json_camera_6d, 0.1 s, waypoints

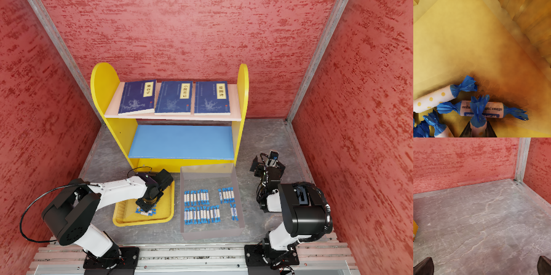R 281 106 908, 20 -59 78, 98 19 -10, 93. L -260 293 883, -27 46 85, 58 -63 52, 11. Camera 887, -1 -63 -77
{"right": {"position": [0.281, 0.106, 0.908], "rotation": [0.087, -0.781, -0.618, 0.976, 0.192, -0.105], "gripper": 0.093}, "left": {"position": [-0.260, 0.293, 0.883], "rotation": [-0.770, -0.630, 0.100, 0.579, -0.626, 0.523], "gripper": 0.011}}

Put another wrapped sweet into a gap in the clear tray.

{"right": {"position": [0.281, 0.106, 0.908], "rotation": [0.089, -0.781, -0.618, 0.976, 0.193, -0.104], "gripper": 0.093}, "left": {"position": [-0.260, 0.268, 0.852], "rotation": [-0.714, -0.684, 0.148, 0.674, -0.617, 0.406], "gripper": 0.006}}
